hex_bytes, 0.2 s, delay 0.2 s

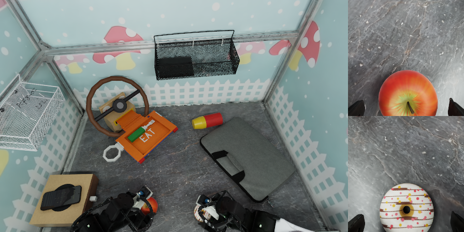R 102 816 177, -58 75 33, 49 0 87, 91. L -144 795 196, 47 75 47, 71 0 -71, 91. Camera 861, -3 77 64, 100 3 0

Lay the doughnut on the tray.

7D68008198007D37FC0117C97FE81F8027CB800000
